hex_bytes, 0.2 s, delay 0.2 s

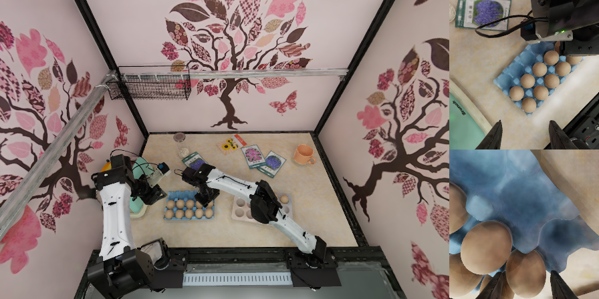R -84 835 369, 1 100 -1, 69 0 72, 49. L -267 668 338, 33 88 34, 72 0 -70, 49. Camera 888, -1 77 64, 100 1 0

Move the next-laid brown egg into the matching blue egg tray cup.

7C680F6B481D87E80079987F86088776979D8597B8
